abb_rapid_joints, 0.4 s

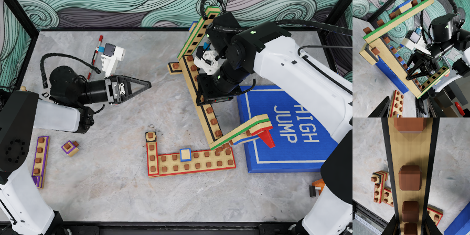R joints 29 110 96 -66 -18 11, 331 -65 157, 3 36 -93, 34 -88 -32, 31. L joints -7 114 45 79 75 -63, 357 89 191, 10 -99 6, -59 -1 81, 51. Camera -3 7 717, 45 0 -89, 0 -100 0
T_ROB_R: MoveAbsJ [29.3,109.9,96.4,-65.6,-17.7,11.0], vmax, fine, tool0;
T_ROB_R: g_MoveTo 31.3;
T_ROB_L: MoveAbsJ [-7.4,113.8,44.9,78.5,75.4,-63.1], vmax, fine, tool0;
T_ROB_L: g_MoveTo 51.1;

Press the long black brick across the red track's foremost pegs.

T_ROB_R: MoveAbsJ [31.6,106.7,86.7,-69.5,-5.4,15.0], vmax, fine, tool0;
T_ROB_R: g_MoveTo 17.5;
T_ROB_L: g_MoveTo 51.6;
